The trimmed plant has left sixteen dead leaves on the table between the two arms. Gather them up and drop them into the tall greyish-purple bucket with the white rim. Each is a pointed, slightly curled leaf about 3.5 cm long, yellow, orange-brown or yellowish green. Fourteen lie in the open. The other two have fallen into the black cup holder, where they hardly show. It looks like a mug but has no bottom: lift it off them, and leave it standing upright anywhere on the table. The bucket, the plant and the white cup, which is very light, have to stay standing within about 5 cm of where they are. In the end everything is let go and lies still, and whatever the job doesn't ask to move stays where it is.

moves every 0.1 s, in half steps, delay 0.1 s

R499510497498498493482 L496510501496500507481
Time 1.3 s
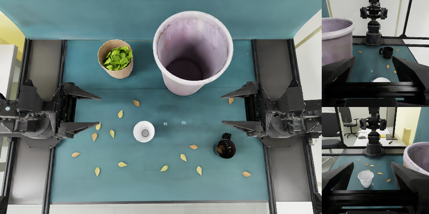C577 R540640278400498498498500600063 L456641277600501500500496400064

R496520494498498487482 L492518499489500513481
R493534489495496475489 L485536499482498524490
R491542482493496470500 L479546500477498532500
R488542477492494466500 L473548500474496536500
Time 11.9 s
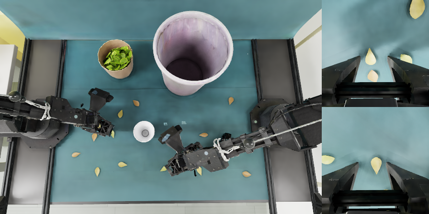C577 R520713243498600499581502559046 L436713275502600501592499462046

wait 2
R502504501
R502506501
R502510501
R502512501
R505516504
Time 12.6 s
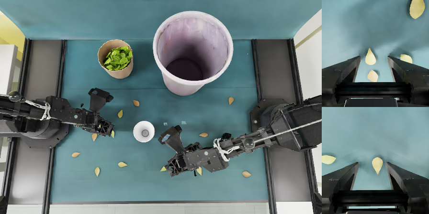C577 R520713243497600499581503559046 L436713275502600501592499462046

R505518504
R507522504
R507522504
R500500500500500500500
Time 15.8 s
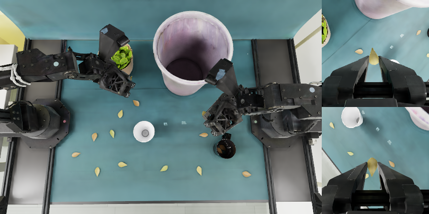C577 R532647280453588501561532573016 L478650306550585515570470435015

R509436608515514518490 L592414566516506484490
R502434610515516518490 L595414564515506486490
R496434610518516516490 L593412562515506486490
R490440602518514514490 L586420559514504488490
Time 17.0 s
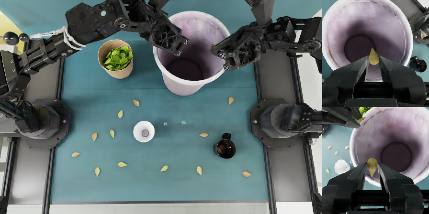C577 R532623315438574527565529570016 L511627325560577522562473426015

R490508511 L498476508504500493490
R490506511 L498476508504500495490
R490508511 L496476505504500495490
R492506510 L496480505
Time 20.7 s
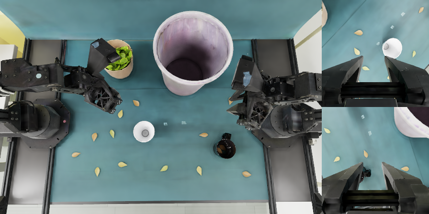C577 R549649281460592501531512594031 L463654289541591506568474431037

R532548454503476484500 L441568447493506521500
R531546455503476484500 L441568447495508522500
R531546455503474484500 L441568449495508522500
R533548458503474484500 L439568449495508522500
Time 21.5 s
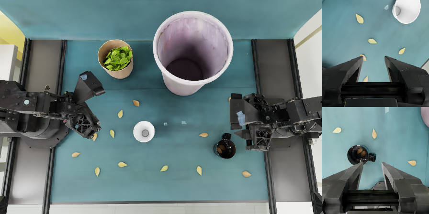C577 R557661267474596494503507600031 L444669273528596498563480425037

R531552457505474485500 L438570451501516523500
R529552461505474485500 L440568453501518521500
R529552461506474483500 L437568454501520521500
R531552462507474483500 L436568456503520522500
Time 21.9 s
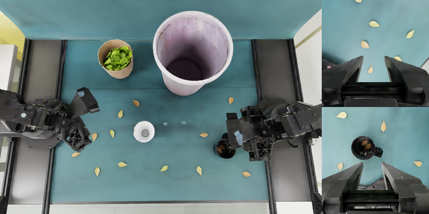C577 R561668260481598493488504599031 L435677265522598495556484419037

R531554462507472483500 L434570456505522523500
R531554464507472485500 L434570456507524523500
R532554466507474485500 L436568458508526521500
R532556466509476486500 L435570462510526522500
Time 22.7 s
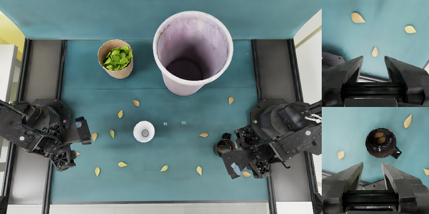C577 R566680249493600496464501593031 L420691251510599494534491406037

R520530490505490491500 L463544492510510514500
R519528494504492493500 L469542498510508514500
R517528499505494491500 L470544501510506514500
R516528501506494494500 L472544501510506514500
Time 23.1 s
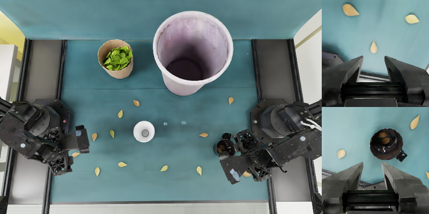C577 R567683247495600497460501592031 L418694248507600495529493404037

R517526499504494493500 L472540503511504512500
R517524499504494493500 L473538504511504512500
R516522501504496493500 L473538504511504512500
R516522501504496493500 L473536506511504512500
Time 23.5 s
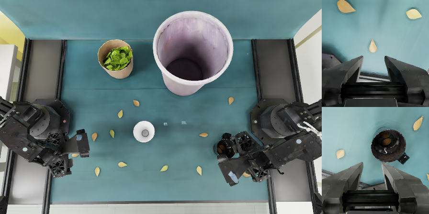C577 R567686246497600498458500591031 L416698247505600496525495403037

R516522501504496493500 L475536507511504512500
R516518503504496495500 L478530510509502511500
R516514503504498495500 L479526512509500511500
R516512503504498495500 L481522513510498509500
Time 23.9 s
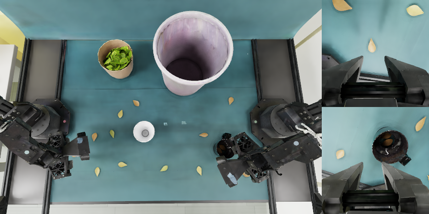C577 R567688246498600499457500590031 L415699246504600496524495403037

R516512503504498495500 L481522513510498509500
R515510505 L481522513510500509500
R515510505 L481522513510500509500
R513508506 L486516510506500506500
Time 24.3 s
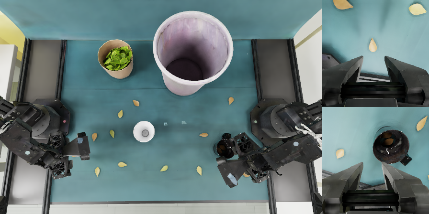C577 R568688246499600499456500590031 L414701247502600499524498403037

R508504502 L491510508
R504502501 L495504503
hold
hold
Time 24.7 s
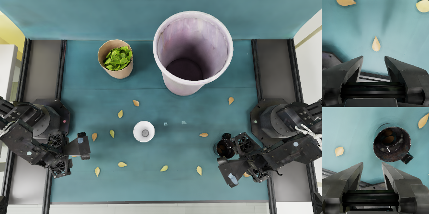C577 R569689246500600500455500590031 L413702247501600500524500403037

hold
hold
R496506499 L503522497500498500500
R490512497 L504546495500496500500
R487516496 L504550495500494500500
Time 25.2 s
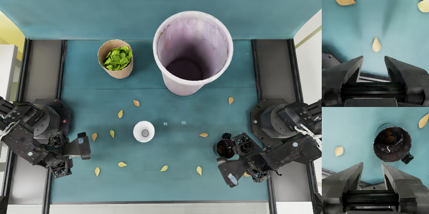C577 R569690246501600500455500590031 L413706247500600501525501403037

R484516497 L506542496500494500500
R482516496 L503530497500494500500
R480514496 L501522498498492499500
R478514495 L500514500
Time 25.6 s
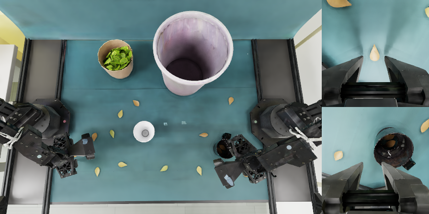C577 R567693245501600501455500589031 L413712246500600501529501404037

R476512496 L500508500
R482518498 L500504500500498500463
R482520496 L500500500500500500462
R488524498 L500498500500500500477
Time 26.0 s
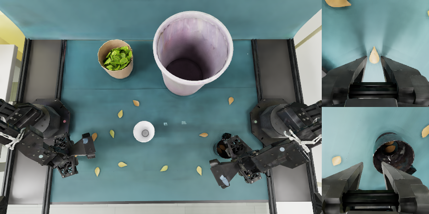C577 R565697244501600501455500589031 L413713246500600500530500405015

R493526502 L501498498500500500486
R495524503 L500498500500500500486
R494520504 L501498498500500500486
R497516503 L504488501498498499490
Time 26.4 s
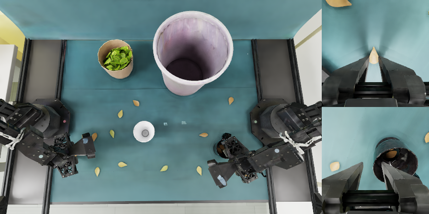C577 R565701244501600501455500589031 L413713247500600501530501405014

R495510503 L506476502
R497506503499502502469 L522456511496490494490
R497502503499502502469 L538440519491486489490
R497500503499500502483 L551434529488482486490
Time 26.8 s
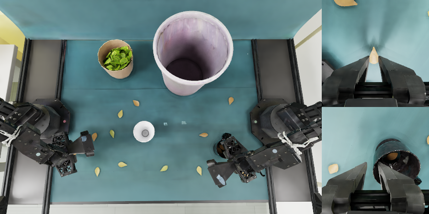C577 R565702244500600501455500589003 L415707249502600499534499406014

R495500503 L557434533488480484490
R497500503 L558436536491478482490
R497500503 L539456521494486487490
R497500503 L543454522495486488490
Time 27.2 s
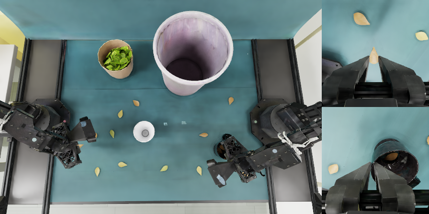C577 R565702244500600500455500589003 L422698255510599495544491411014

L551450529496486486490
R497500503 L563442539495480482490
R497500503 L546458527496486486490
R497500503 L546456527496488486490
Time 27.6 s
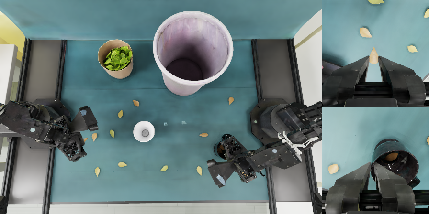C577 R565702244500600500455500589003 L429691260517598494552486416014

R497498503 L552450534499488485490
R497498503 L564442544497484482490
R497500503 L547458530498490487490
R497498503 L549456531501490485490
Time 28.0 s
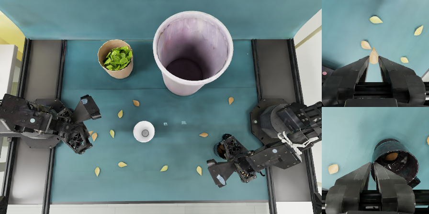C577 R565702244500600500455500589003 L436685266524597495557482420014

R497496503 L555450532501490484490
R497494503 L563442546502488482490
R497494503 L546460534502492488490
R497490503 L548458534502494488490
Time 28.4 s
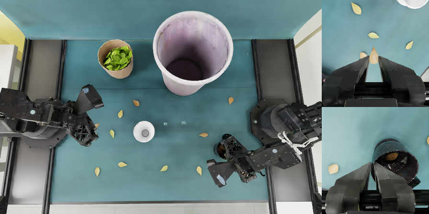C577 R565702244500600500455500589003 L443678272531595498560478423014

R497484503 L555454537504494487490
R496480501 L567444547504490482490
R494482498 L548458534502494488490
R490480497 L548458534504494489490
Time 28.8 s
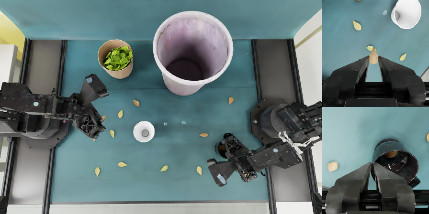C577 R566702245502600501455499589003 L451672278537593500562476425014

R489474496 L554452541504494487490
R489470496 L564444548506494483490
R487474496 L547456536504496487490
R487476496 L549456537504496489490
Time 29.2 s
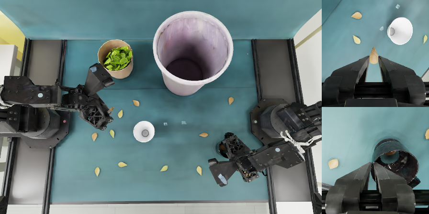C577 R566700245502600502455499589003 L458667284542591504563474427014

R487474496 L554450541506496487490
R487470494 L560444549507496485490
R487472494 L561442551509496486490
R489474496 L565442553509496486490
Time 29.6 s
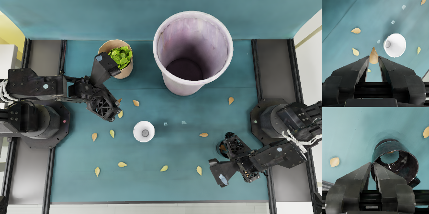C577 R566697245502600502455499589003 L467660290546589507563473427014

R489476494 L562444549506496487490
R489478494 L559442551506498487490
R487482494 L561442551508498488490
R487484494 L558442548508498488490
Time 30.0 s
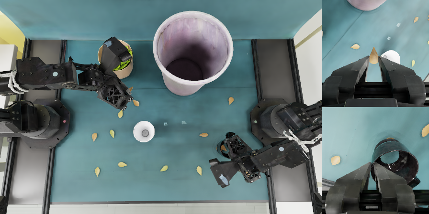C577 R566696245502600502455499589003 L476653297550586511563473427014

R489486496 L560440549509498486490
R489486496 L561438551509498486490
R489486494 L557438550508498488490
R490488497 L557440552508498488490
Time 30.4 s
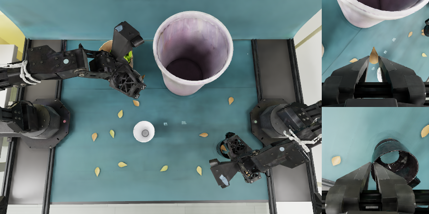C577 R565695245501600501455500589003 L486647304553584514563472427014

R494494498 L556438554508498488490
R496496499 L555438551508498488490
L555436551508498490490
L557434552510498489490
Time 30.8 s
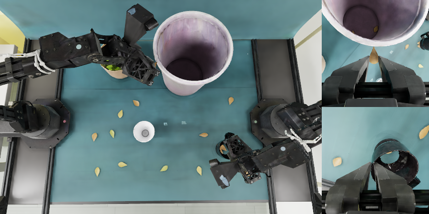C577 R564694244500600500456500590003 L496640312556581517563472427014

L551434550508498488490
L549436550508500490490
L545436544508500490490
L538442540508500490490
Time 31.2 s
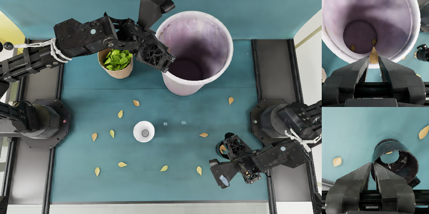C577 R564694244500600500455500590003 L505634319557580519562473427014

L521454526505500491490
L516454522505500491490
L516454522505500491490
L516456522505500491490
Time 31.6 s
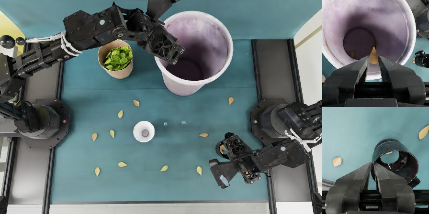C577 R564694245500600500455500590003 L509631322558579520562473426014

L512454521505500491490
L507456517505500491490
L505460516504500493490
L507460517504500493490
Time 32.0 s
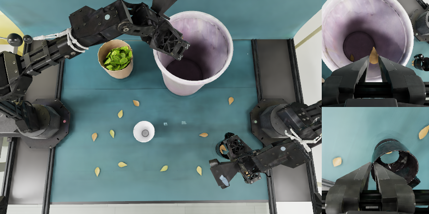C577 R564694245500600500455500590003 L512629323558578521562473426014

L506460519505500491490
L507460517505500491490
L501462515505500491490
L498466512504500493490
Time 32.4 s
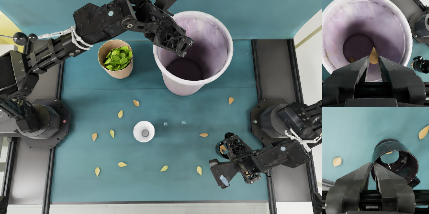C577 R564694245500600500455500590003 L514628325559578521562473426014

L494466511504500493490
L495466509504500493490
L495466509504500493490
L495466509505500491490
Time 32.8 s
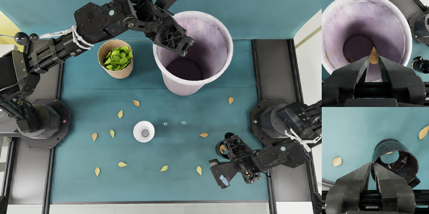C577 R564694244500600500455500589003 L514627325559578521562473426014

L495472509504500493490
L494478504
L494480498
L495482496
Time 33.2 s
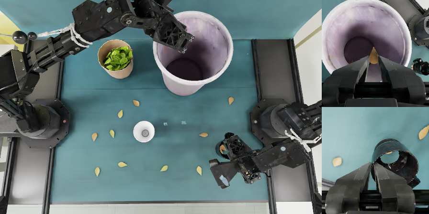C577 R564694244500600500455500589003 L513626326560576523562473426014

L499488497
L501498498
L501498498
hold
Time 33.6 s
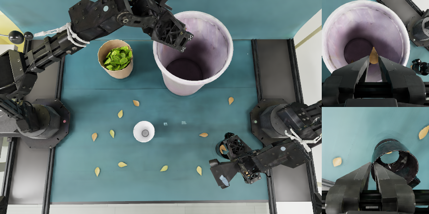C577 R564694244500600500455500589003 L513624326561576523561473426014

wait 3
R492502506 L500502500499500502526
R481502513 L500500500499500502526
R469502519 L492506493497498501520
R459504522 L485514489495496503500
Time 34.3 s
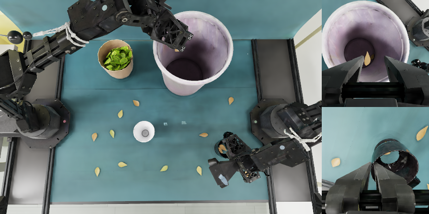C577 R562694246499600500455500589003 L513623326561576523561473426038

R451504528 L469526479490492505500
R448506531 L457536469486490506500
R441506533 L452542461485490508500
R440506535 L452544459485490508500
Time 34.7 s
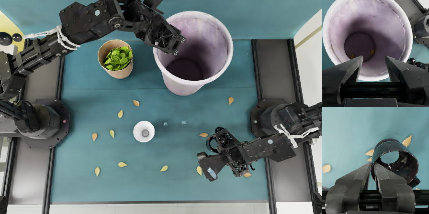C577 R553694251499600500455500589003 L506627322558578522566470431038

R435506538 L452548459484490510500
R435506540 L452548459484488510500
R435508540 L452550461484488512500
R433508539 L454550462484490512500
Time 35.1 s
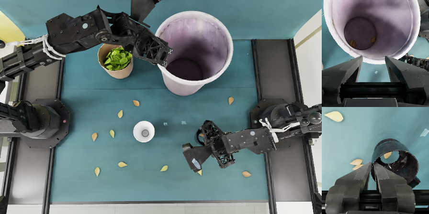C577 R541694258499600500455500589003 L498633316554582519571467438038

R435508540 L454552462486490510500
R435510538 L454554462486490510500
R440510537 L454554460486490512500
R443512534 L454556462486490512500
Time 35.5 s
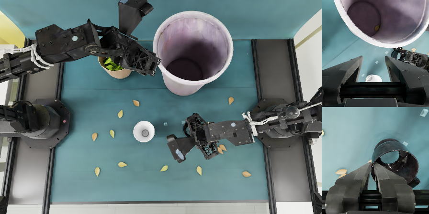C577 R530695264499600500455500589003 L489639310550585516576465445038

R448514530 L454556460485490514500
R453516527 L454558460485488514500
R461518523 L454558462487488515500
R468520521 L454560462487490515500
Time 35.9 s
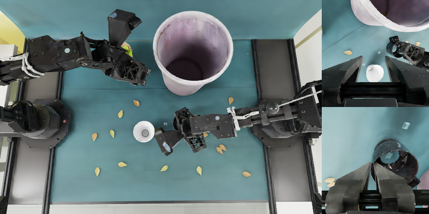C577 R522698269500600500455500589003 L482646304545589512581465453038

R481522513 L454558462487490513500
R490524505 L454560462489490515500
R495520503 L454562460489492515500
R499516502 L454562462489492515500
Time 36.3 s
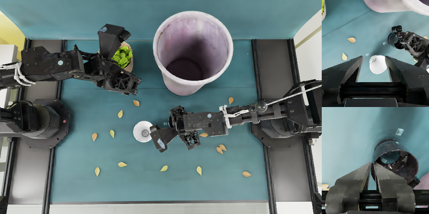C577 R519701270499600500456500590003 L474652297540591509585467460038

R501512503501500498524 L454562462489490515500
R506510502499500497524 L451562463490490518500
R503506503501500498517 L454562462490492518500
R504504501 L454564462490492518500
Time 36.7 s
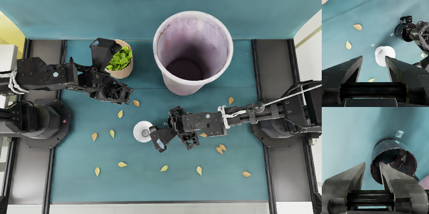C577 R519702270499600500455500589025 L466659291535594506589469466038

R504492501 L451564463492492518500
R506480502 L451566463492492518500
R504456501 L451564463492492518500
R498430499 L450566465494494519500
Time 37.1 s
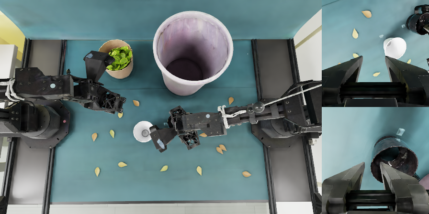C577 R520701271502600501455501589025 L459666285529596503592473472038

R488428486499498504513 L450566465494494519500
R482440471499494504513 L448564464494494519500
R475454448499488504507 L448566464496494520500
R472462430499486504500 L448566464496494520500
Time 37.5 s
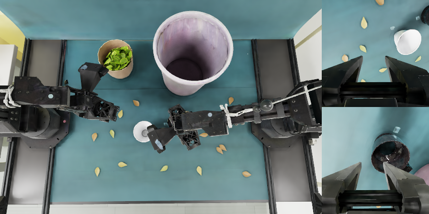C577 R517691268501600500453500588037 L452674279523597501594478475038

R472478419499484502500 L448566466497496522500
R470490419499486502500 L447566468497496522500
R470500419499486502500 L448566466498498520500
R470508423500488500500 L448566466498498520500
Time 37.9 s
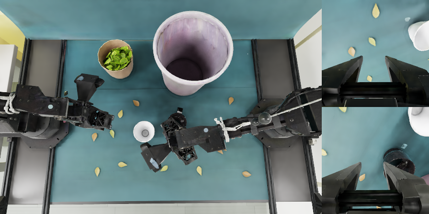C577 R512689255500600500446500584037 L445682273517599499596483477038

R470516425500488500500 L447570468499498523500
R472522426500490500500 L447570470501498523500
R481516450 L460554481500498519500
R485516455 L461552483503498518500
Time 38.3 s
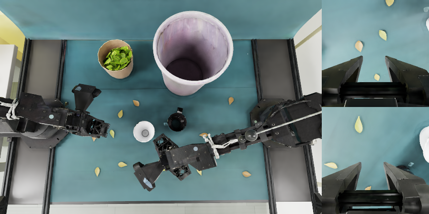C577 R507693244501600500440500580037 L439689268512599498597488477038

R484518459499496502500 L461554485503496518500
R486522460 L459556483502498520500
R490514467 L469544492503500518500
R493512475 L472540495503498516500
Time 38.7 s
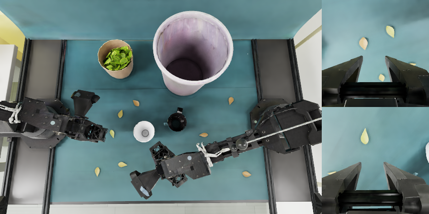C577 R505697239502600501439500580037 L436694265509600499597491478038

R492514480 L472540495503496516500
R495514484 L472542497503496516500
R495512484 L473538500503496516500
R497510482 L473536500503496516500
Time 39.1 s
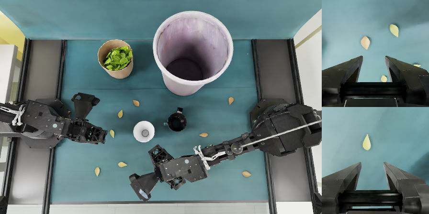C577 R504700238502600501440500580037 L435696264507600499597493479038

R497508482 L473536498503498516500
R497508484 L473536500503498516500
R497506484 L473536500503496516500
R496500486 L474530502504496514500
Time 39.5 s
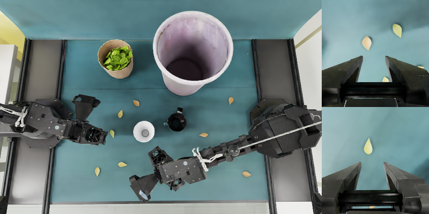C577 R504703236502600501439500580037 L434699264505600499598495479038

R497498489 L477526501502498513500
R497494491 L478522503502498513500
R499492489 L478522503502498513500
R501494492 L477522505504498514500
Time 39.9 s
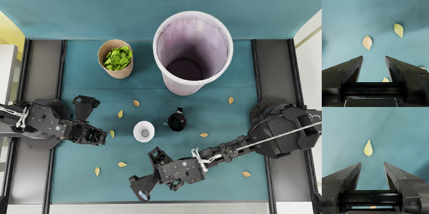C577 R503703236501600501439500580037 L434699263505600499598495480038

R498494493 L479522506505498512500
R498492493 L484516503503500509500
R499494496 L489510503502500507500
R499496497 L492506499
